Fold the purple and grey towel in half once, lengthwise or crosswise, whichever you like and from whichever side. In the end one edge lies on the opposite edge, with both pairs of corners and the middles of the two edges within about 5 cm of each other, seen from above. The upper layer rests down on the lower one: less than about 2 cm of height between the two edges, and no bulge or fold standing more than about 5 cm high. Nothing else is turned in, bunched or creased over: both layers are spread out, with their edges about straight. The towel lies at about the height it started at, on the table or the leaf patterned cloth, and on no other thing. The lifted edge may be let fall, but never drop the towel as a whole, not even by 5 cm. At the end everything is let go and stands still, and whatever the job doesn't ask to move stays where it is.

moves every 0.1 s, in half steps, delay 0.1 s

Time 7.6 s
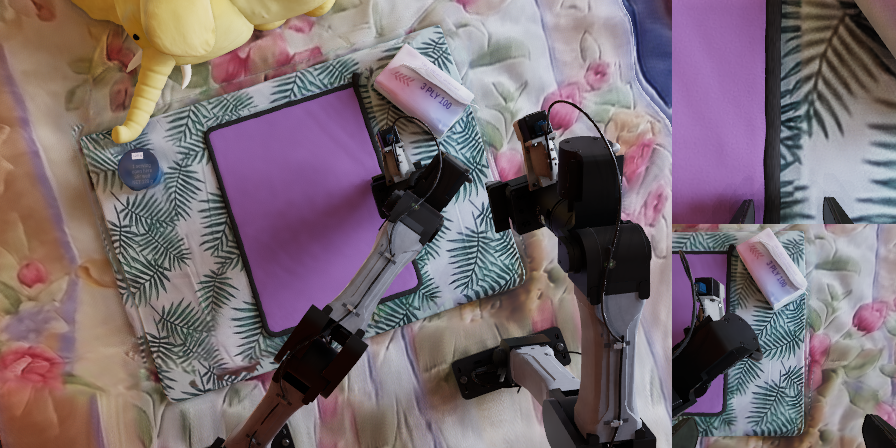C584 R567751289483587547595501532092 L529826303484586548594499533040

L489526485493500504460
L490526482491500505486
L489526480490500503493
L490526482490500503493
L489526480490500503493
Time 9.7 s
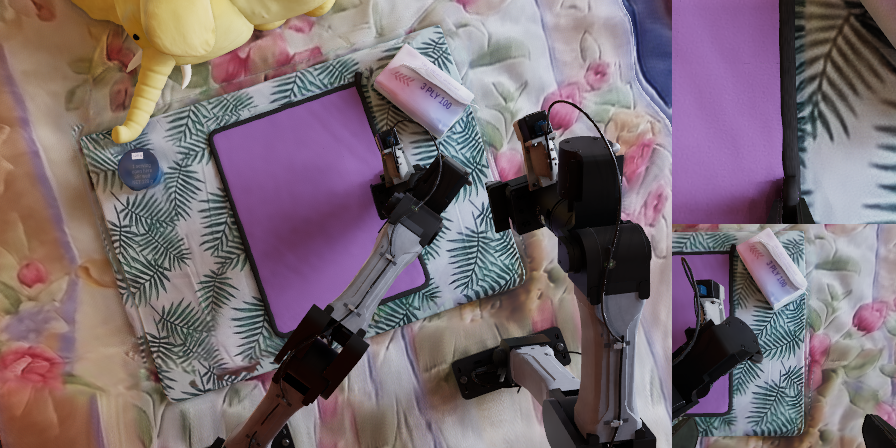C584 R567751289483587547595501532092 L528827303483585550594499533008

L497514490494502500493
L497516490494500500493
L497514490494502500493
L499514490494502500493
L498486494496502493493
L499458498499502484493
L497422497505502469493
L494386500512502454493
L487356506518502444493
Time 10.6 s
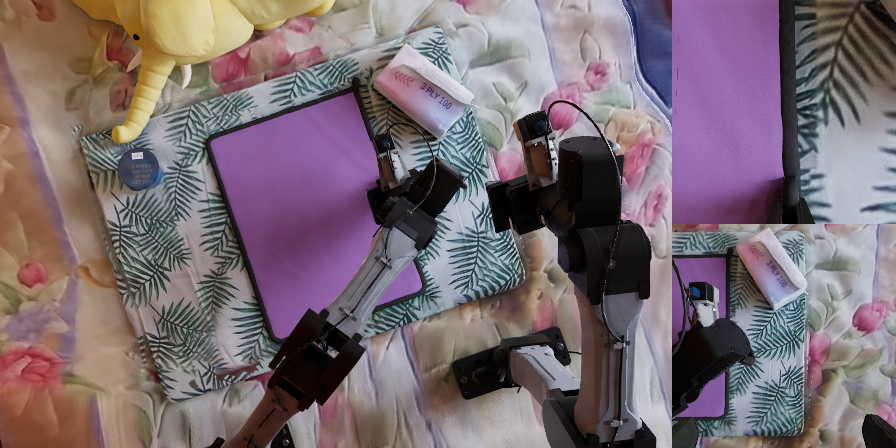C584 R567751289483587547595501532092 L526826299487587547594496533008

L485328513525500440493
L495344523527500453493
L487342519530500455493
L478346511531500452493
L457340503531498446493
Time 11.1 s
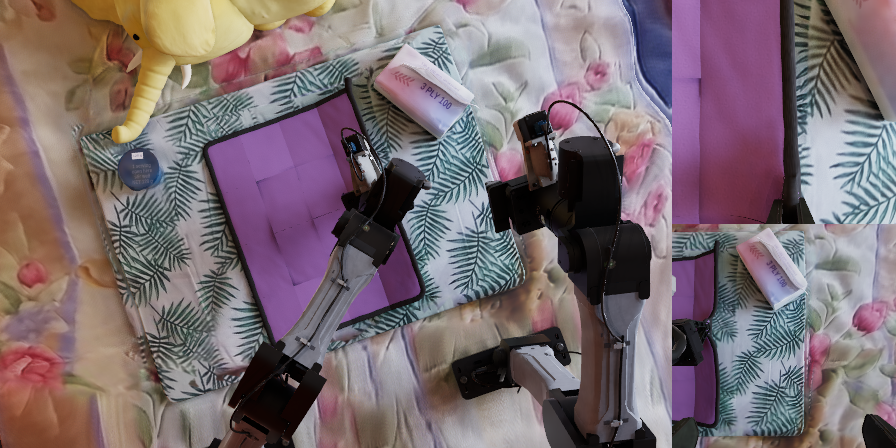C584 R567751289483587547595501532092 L522811297511586551589470533008

L468354512530498457493
L467354509530498457493
L474378504528502462493
L471392501524502465493
L475398508526500471493
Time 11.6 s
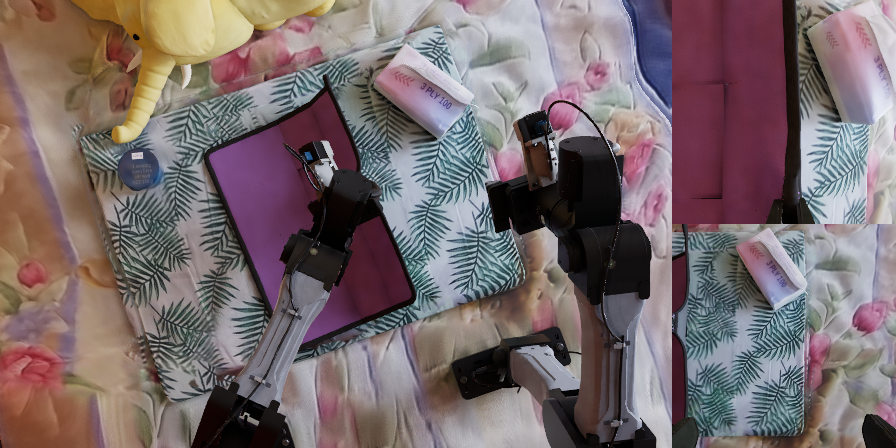C584 R567751289483587547595501532092 L513799294528577557579448533008

L482404508526500475493
L486408509525500479493
L487406511524500482493
L485406513524500484493
L486406515526500483493
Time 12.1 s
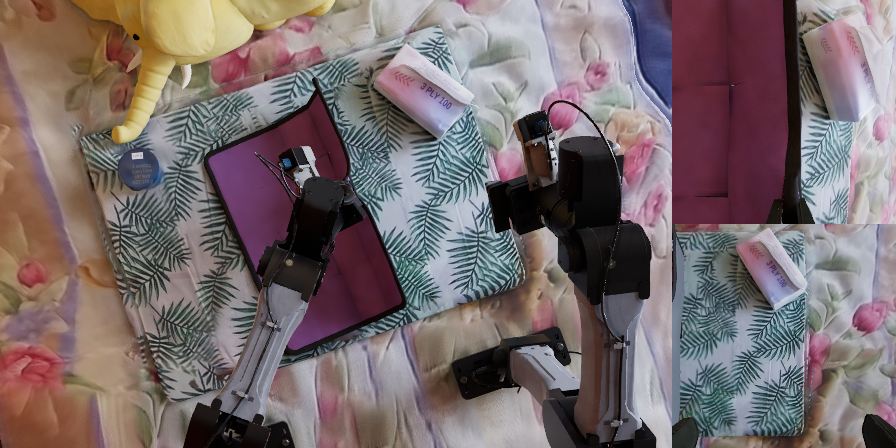C584 R567751289483587547595501532092 L509796293535573558573440532008

L483406514526498483493
L488410514525498486493
L493412517524498488493
L497414518524500490493
L495416518525498492493
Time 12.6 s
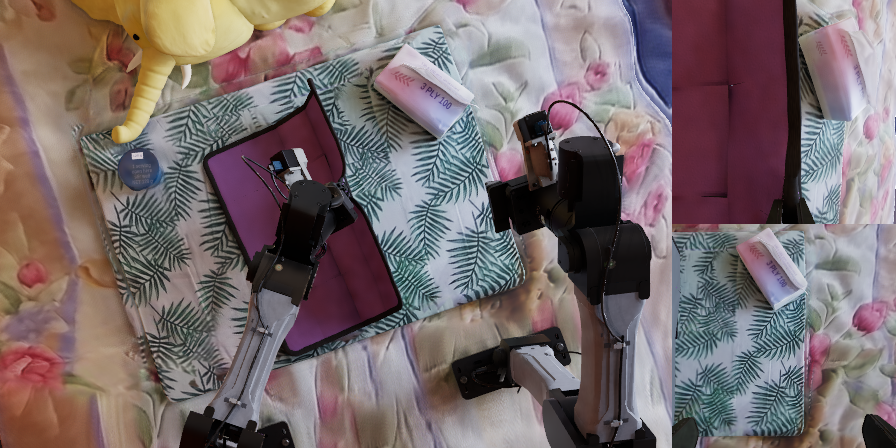C584 R567751289483587547595501532092 L507795292538571559570436531008

L495416518525498492493
L493416519525498492493
L495426516521498493493
L498448513513500496493
L503470510508500498493
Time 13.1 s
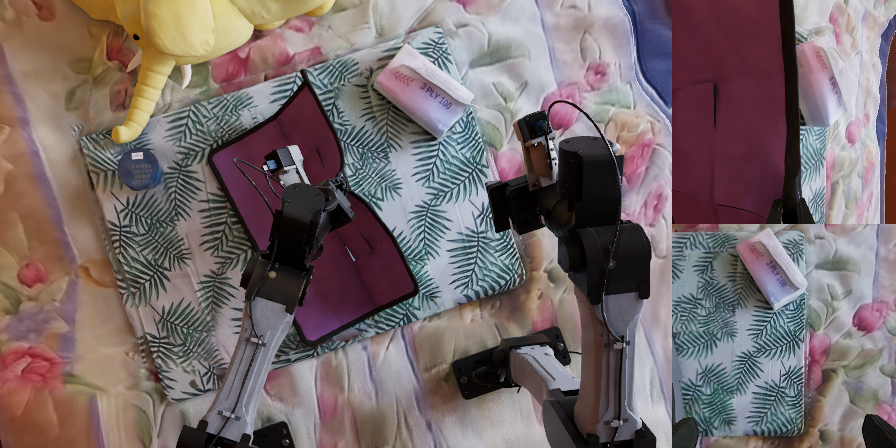C584 R567751289483587547595501532092 L506787293540565565568432527008

L503480510
L502484508
L502488506
L501492504
hold
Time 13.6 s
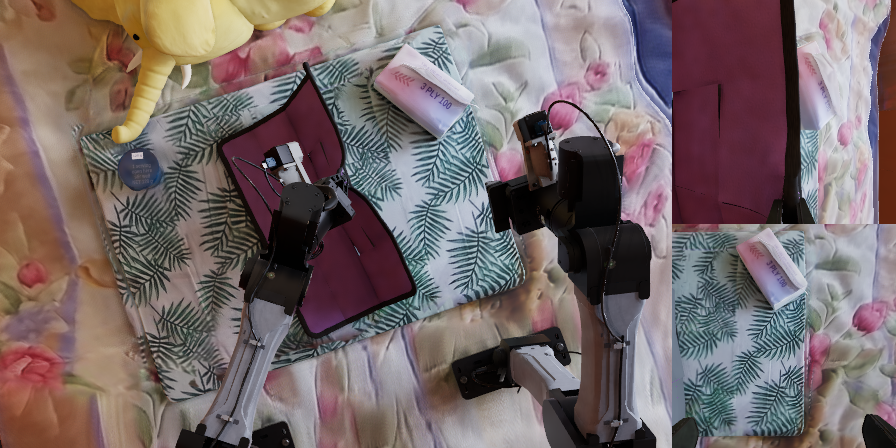C584 R567751289483587547595501532092 L506785294540563566567431525008

hold
hold
hold
L472498490505500488493
L444496482509500476493
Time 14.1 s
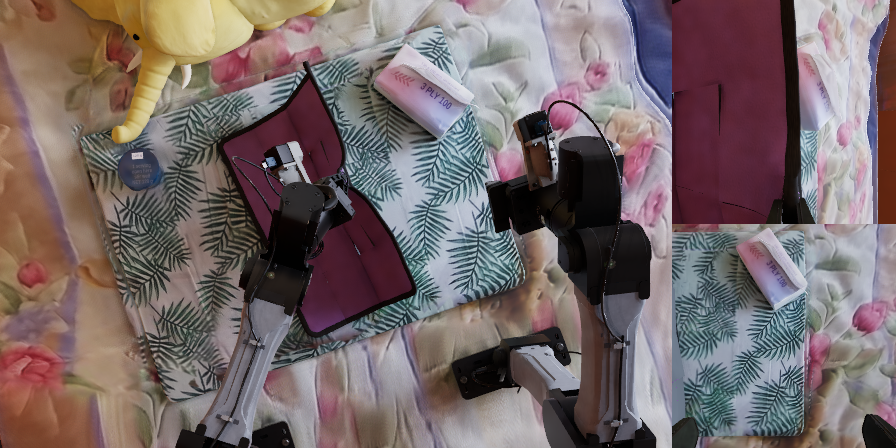C584 R567751289483587547595501532092 L506783295541562567567429524008

L447510473502500480493
L452536463497504478493
L455554458497508472493
L464556461493508477493
L464562459492508475493
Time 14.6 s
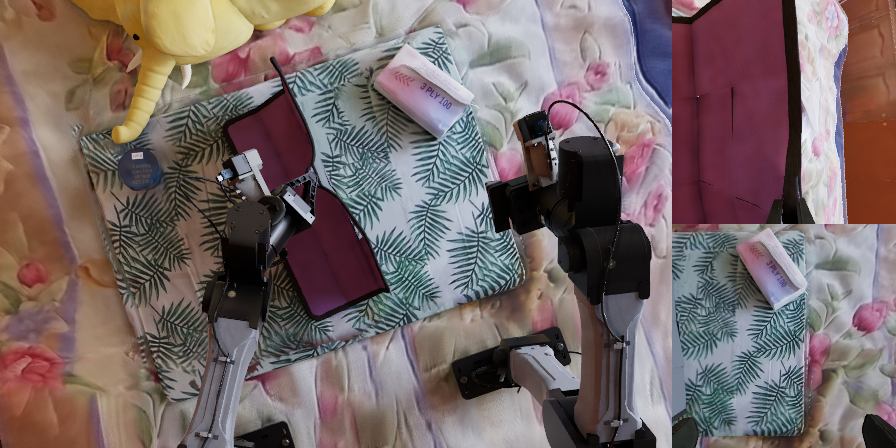C584 R567751289483587547595501532092 L493781294547547574554418518008

L466562459499510471493
L473560461495508477493
L469570457491508473493
L468570458497510470493
L473572461490508474493
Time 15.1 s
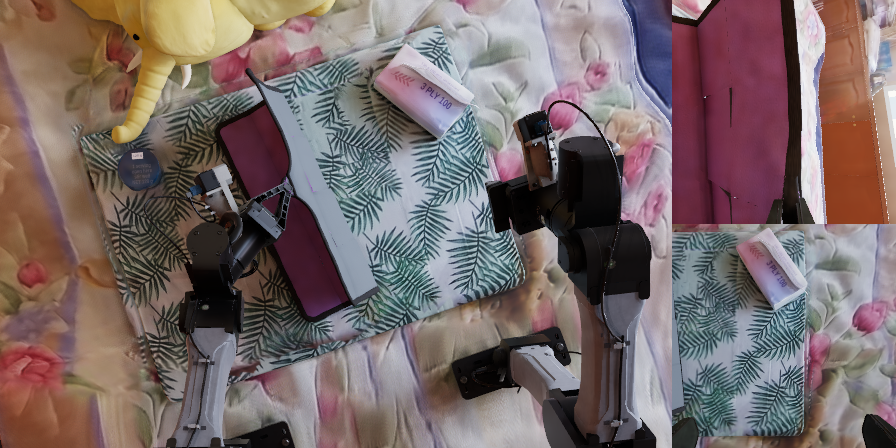C584 R567751289483587547595501532092 L484785291555531578540409508008

L471592457483508472493
L467592456488510470493
L473586461484508476493
L474596458477510476493
L471588457486510475493
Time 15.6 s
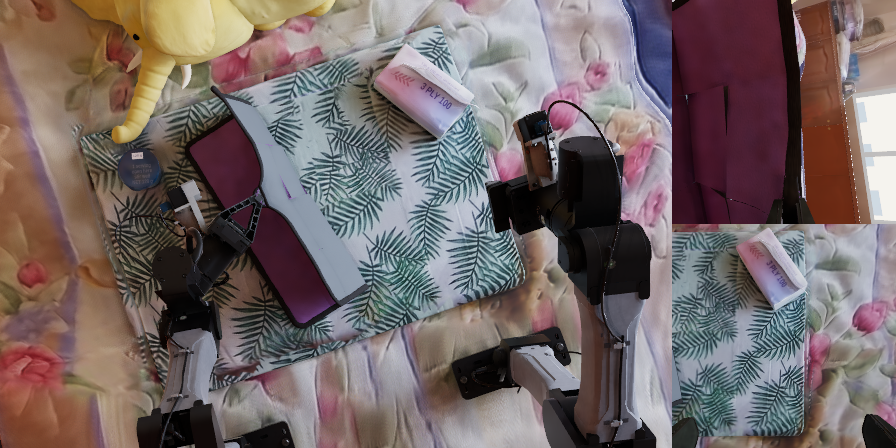C584 R567751289483587547595501532092 L474793287559519579527404503008

L477580461485508480493
L476590457477508482493
L476580457483510487493
L476576459484508488493
L481572460483508493493
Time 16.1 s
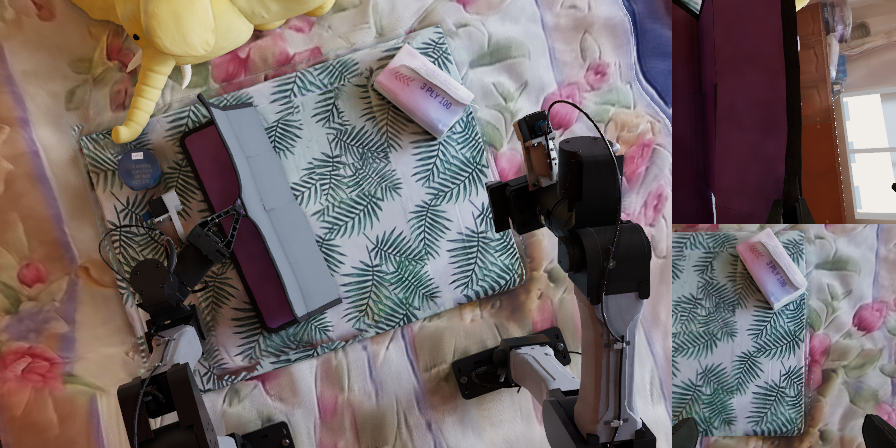C584 R567751289483587547595501532092 L464801284561513578519402502008

L488562462485508499493
L486558464486506502493
L494552468489506504493
L495546472490506507493
L498544475489506510493
